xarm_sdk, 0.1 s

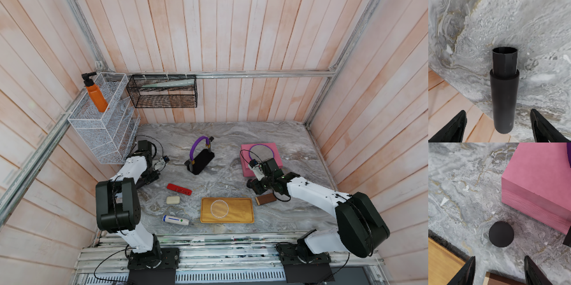R 293 -149 71, 43 26 -87, 50 -86 -1, 54. L 356 387 77, 26 27 -93, -74 -56 -37, 72. Camera -115 59 895, 63 -1 -78, -3 -100 -1
right.set_servo_cartesian([292.6, -149.5, 70.8, -179.6, -30.0, 29.9])
right.set_gripper_position(496)
left.set_servo_cartesian([355.8, 387.3, 77.2, -158.1, 3.0, -51.7])
left.set_gripper_position(660)

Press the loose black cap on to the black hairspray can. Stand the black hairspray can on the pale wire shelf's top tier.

right.set_servo_cartesian([292.6, -149.5, 70.8, -179.5, -30.0, 29.8])
right.set_gripper_position(501)
left.set_servo_cartesian([348.3, 387.3, 74.0, -159.6, 4.2, -51.8])
